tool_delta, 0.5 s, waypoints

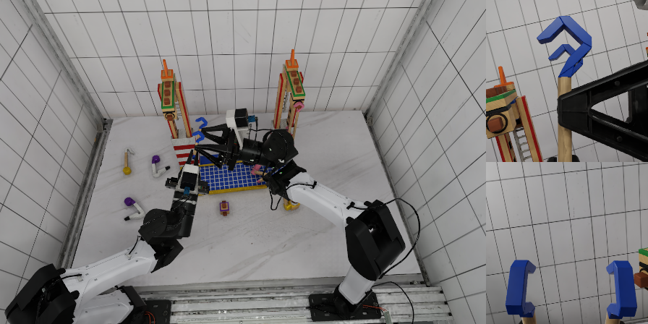R -99 545 425, -96 -25 9, 6 12 99, 53. L -120 579 403, 17 -37 91, 97 24 -8, 6. Camera 933, 0 83 55, 100 0 0

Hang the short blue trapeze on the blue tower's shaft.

R499500500501499500523 L500500500501500500494
